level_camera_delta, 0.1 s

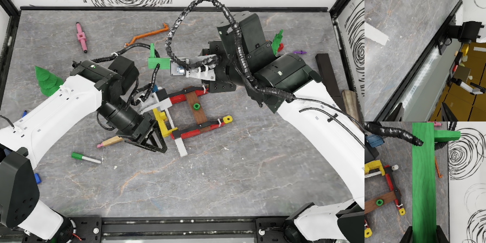R 54 577 362, -44 72 54, 0 -60 80, 24. L -47 683 198, 67 59 -44, 51 -80 -30, 41. Camera 853, 2 93 36, 100 -2 0

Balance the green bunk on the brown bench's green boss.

R524493424497461495489 L500500500500500500501
